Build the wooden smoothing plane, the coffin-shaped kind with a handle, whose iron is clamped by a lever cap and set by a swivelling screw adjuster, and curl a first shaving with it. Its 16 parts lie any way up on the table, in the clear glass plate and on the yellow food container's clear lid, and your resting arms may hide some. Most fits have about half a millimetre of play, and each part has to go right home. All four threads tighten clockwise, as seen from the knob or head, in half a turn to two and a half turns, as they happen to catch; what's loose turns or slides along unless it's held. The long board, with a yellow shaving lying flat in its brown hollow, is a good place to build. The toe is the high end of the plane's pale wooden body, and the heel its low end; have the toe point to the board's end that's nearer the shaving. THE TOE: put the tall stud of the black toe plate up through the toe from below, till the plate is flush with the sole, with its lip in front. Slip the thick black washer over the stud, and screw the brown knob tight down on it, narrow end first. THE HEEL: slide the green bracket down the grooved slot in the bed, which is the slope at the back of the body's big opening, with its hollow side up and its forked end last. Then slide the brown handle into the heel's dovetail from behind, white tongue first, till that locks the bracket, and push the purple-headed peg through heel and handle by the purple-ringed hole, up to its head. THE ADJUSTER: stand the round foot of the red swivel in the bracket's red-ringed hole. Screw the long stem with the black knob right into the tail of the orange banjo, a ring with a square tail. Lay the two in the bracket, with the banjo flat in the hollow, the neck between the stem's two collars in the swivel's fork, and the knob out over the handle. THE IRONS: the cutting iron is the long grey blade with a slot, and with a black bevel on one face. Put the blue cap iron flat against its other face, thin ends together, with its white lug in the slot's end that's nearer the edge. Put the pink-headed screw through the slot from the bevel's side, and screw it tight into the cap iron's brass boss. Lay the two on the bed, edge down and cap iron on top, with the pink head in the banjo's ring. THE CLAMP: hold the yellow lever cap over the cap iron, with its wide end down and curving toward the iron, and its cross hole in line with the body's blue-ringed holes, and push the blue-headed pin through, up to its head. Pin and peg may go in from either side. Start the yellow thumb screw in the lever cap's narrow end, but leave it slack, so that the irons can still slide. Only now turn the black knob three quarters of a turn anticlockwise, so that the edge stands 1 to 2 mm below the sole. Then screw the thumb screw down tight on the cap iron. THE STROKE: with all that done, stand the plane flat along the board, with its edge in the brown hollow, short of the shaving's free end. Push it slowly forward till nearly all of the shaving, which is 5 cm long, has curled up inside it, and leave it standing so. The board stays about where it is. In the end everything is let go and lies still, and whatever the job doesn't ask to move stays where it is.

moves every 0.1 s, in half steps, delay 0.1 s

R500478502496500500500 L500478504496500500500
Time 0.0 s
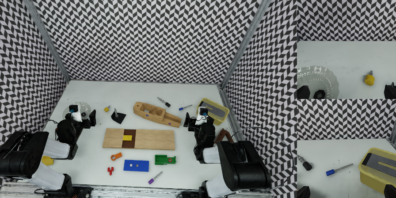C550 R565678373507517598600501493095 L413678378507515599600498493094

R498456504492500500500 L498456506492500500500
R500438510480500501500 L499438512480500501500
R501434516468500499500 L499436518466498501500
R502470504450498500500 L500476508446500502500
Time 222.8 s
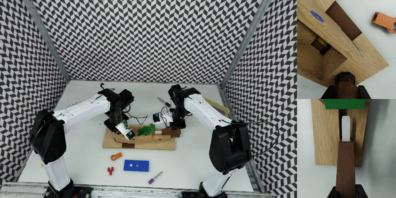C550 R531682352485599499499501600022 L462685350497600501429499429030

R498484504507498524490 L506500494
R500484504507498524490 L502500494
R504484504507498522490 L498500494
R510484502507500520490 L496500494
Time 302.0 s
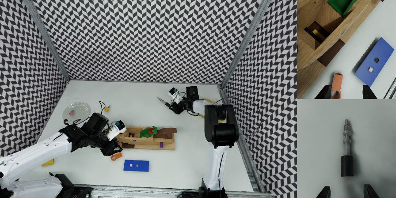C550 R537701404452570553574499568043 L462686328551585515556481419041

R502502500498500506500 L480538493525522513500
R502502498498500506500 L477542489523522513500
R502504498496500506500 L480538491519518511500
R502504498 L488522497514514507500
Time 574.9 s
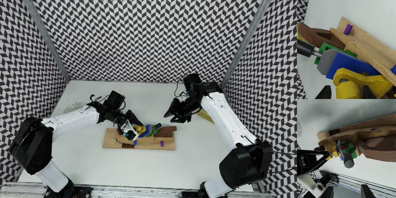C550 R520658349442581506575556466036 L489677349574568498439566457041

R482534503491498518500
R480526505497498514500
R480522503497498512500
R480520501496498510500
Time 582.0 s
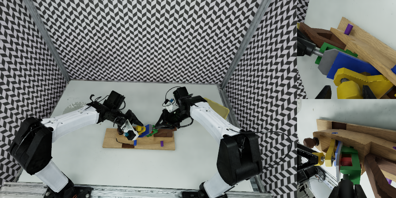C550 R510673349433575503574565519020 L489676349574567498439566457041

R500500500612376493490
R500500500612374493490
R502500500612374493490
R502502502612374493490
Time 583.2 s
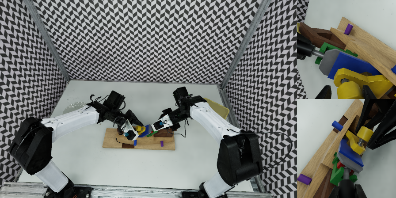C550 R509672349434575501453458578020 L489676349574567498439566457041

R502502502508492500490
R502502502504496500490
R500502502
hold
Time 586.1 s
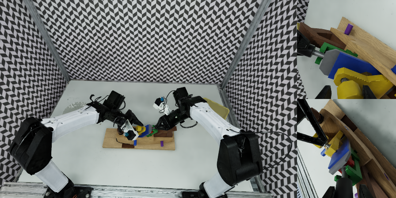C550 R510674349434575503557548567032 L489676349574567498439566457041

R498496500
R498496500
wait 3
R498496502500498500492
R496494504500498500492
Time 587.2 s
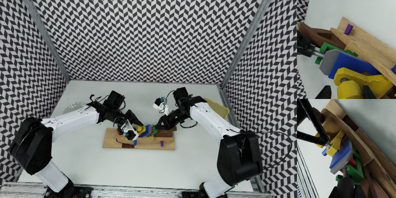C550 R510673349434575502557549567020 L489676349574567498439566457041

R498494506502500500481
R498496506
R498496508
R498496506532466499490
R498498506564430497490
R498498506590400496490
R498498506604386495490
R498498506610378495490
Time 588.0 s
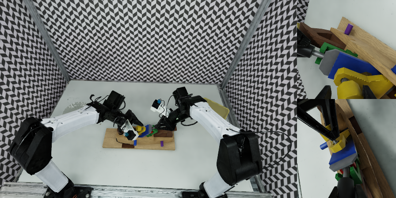C550 R510673349434575501526522594020 L489676349574567498439566457041

R498498504614374495490
R498498504616372495490
R498498504616372497490
R498498504584408498490
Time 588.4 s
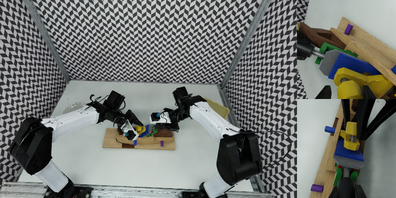C550 R510673349434575501467470590020 L489676349574567498439566457041

R498498504554442500490
R498498504528470501490
R498498504516486499490
R498498504508492500490
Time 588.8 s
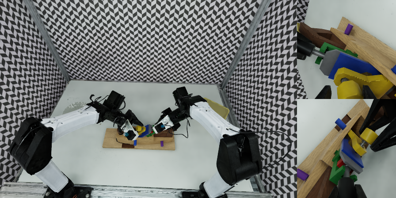C550 R510673349434575501447453571020 L489676349574567498439566457041

R498498504506496500490
R498498504
R498498502
hold
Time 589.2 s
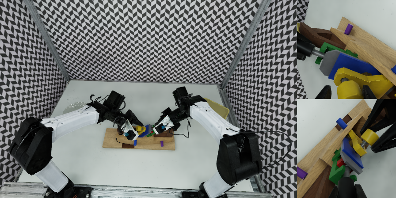C550 R510673349434576501446452569020 L489676349574567498439566457041

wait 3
R498498502500502502514
R498498502500502502513
R500498502500502502511
R502502494
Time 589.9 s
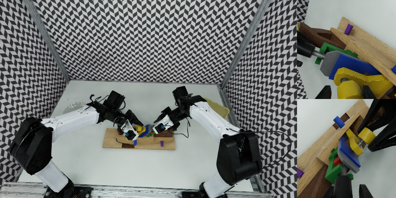C550 R509672351434575503446450568032 L489676349574567498439566457041

R504502490494500500500
R504502490494500498500
R504502490464534502500
R502502492436568503500
R502502494412594504500
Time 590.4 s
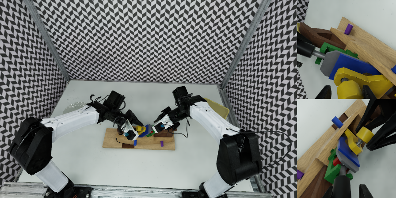C550 R509672350434575502455458579032 L489676349574567498439566457041

R502502494400608504500
R502502494424582503500
R502502496452552502500
R502502498476526501500
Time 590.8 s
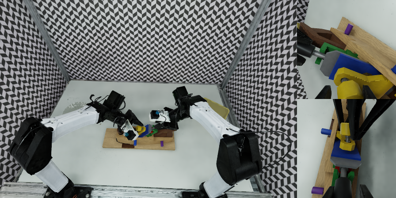C550 R509673350434575502494491599032 L489676349574567498439566457041

R500500498488514501500
R502500498492506500500
R502502498
R502500498
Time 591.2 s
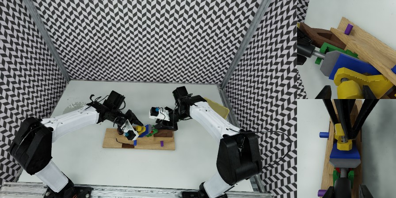C550 R510673350434575502500497600032 L489676349574567498439566457041

R500500498
hold
hold
hold
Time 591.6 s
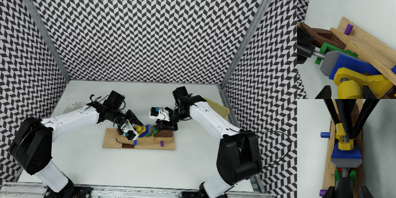C550 R510673350434575501500498600032 L489676349574567498439566457041

R508494502 L498502498
R516486503502502500500 L496504494
R534466502502500500514 L496504494
R550448502502500500514 L496504494
R570448497500496506507 L496506494476480501500
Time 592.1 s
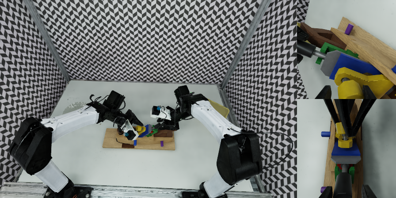C550 R513669351434575503502498600045 L489676349574567499439567457041

R579460486496492510500 L496506494452458500500
R583478478493488514500 L498506494436444501500
R579498476491488522500 L498506494422432501500
R575516479491488532500 L498506496414424502500
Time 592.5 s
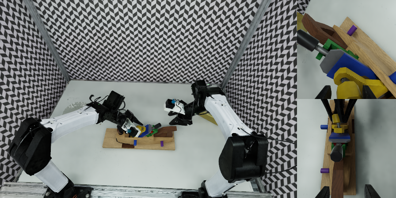C550 R528662353429570505503496600045 L489676349574567499451553431041

R561526479491490532500 L496506498420430502500
R545540480495492530500 L496506498424432501500
R527548477497492528500 L498506496430438501500
R521554477497496526500 L498506496436444501500
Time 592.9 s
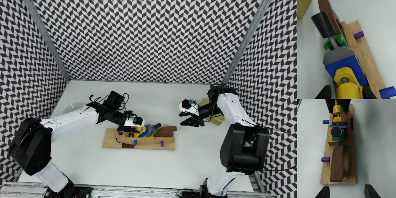C550 R538666352420560503503498600045 L489676349574567498479521405041

R517550483497498522500 L498504496444452500500
R515540487497498518500 L498504498456462500500
R502536490499498512500 L498504498458462500500
R493534486496496508500 L498504496460464500500
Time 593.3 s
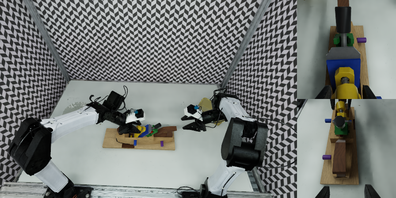C550 R541671352415553504503497600045 L489677350574567498500497400041

R489534484494498506500 L498504496462466500500
R489532488494498506500 L500502498464468500500
R491534488494498504500 L500502500466470499500
R491534488492498504500 L500502500468470499500
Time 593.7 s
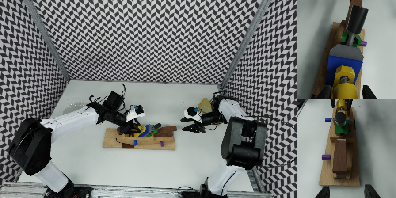C550 R540674351414552504503496600045 L488677349574567498516479404041

R489534486492498504500 L500502500470472499500
R491530486492498504500 L500502500446452500500
R491524486492498504500 L500502500420430500500
R491520488492498502500 L500502500400410500500
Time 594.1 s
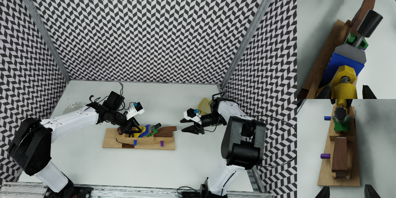C550 R540676351414551505503495600045 L488677349574567498535458416041

R491520486490498502500 L500502500388402501500
R491520484490498502500 L500502500384396501500
R493518484488498503500 L500502500382394501500
R495516488490498502500 L500502500380394501500
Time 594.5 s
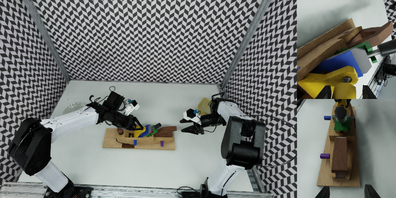C550 R540677350414551504502497600045 L488677349574567498564428475041

R498508492494500502500 L500502500380392501500
R498504492 L500500500412422500500
R498500494 L500502500446452500500
R498496498 L498502500474476499500
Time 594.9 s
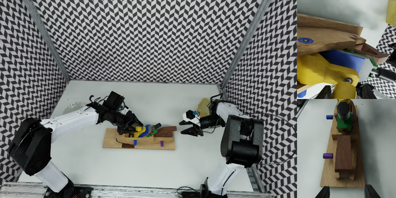C550 R539679350414550502502500600045 L488678349574567498563431536041

R500496500 L500502500488488501500
R500496500 L500502500494494500500
R500496500
hold
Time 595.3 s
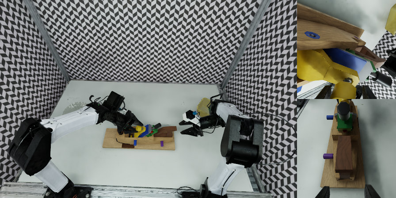C550 R539679350413550502502500600045 L488678349574567498561434544041

hold
hold
hold
hold
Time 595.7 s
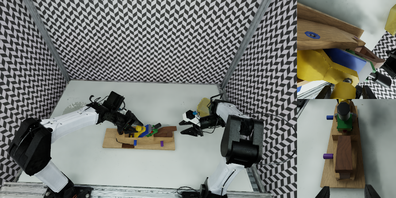C550 R539678350413550502502500600045 L488678349575567498561434544041

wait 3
R484506499498500500500 L500500500502500500460
R468516497 L500500500502500500460
R462522498 L504496504502500498474
R466524505498502500500 L510496508502500496474
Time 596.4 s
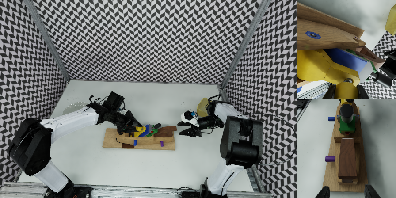C550 R535680347413550499501502600045 L488678349575566498560433544027

R479518513 L510496508536530496474
R485516515 L508496508570558497490
R487512515 L508496508598582498490
R485512513 L508496508612596497490
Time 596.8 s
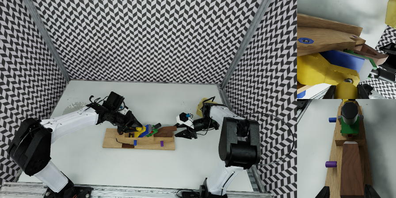C550 R532682347413550499501504600045 L488678349575566499566426515027

R485510513 L508496508620602497490
R484512511 L508496506624606497490
R487510513 L508496506626608496490
R487512513 L508496506626610496490
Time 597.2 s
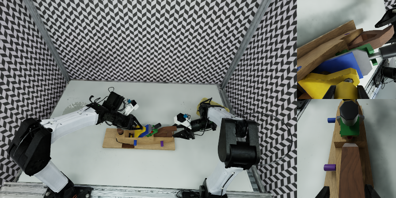C550 R529684347413550499501504600045 L488677350574567499555438444027

R487510513 L508496504626610498490
R485510513 L508496504626610498490
R485510513 L506496502626610498490
R485510513506502500500 L506498502628614498490
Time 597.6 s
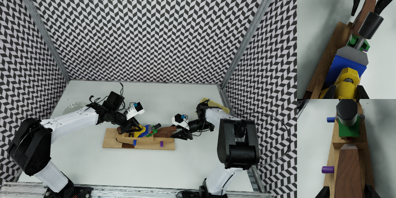C550 R527685348413550499501504600045 L489677350574567500513485402027

R491508512506502500500 L506498500628614498490
R495504512506502500500 L506498500626612498490
R499502514506502500500 L506498500628612500490
R498502510 L506500500626612500490
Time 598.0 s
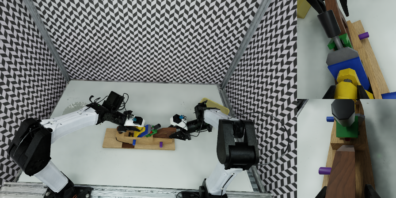C550 R526686348413550500502504600045 L489676350575566501462544418027

R498502510 L504500500590580500490
R498502508 L504500500554550500490
R500502508 L504500500528528501490
R500500504 L504500500514516499490
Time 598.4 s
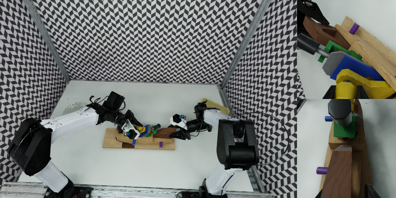C550 R525686349414550501502502600045 L490676349575566500441567454027

L504500500508510500490
L504500500504506500490
hold
hold
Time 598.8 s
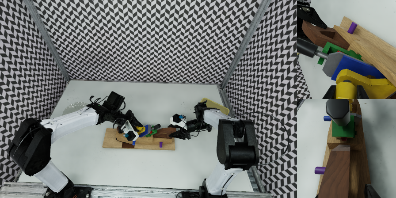C550 R525686349414550501502501600045 L490676349575566500439569460027

hold
hold
R498500494 L502500502
R496502490 L502500502500500500490
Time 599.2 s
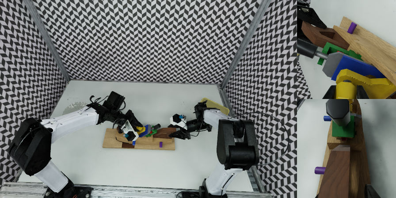C550 R525686349414550501502501600045 L490676349575566500439569460027

R496502492
R498500498
L500500502500500500514
L500500502500500500513
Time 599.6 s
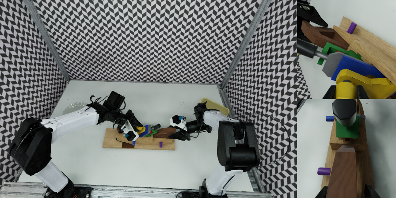C550 R525686348413550501502502600045 L490676349575567500439569460027

L500500502502500500512
hold
hold
hold
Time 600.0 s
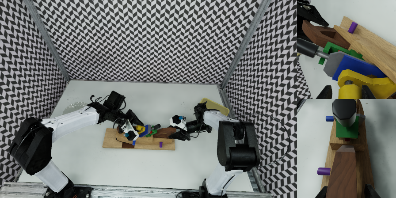C550 R525686348413550501502502600045 L490676350575566500439569461039

L498502498466470499500
L498502498434442499500
L498504498406418498500
L498504498392406499500
L498504496384400499500
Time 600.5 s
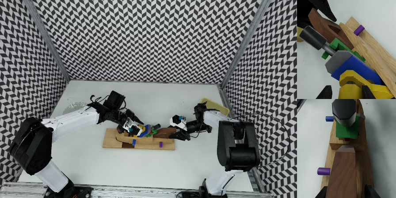C550 R525686348413550501502502600045 L490676350575566500457550425039

L496504496380398499500
L496504496378396499500
L496506496376396499500
L496506494376396499500
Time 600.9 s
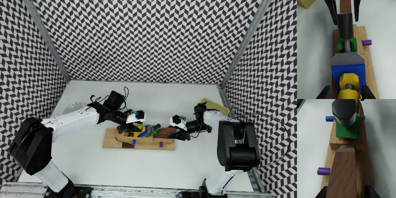C550 R525686348413550501502502600045 L490676351575566500502498400039

L496506494376396499500
L498504494376396499500
L498506494376396499500
L498504494376394499500
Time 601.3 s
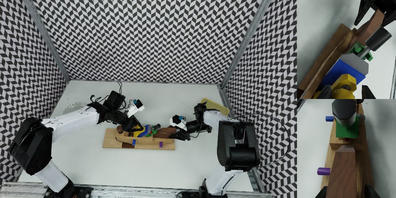C550 R525686348413550501502502600045 L490676351575566500546447429039

L496504496376394499500
L496504496376394499500
L496504496376396499500
L496504496376396499500
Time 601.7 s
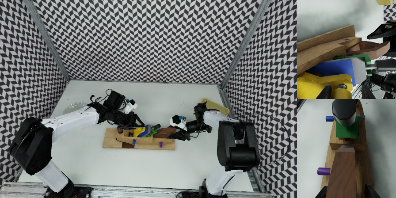C550 R525686348413550501502502600045 L489677351576566500566424498039

L496504494376396499500
L494504492403432488500
L490506492433466475500
L492506492461486478500
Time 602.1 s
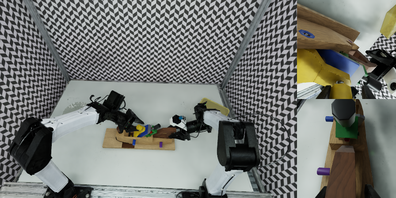C550 R525686348413550501502501600045 L489677350578562498552436556039

L494506496479494485500
L504502494490498490500
L502504494494500494500
L500506494
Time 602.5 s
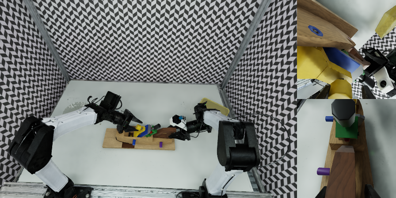C550 R525686348413550501502501600045 L488677351582557496547437562039

L500508494
L500508494
L498508496
L498506498
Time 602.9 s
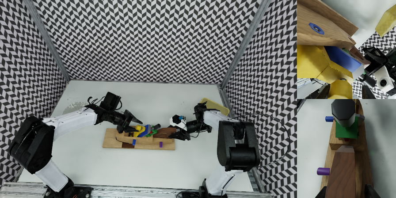C550 R525686348413550501502501600045 L488677350583556495546438563039

hold
hold
hold
hold
R498500498500504502489 L498502500500500502494
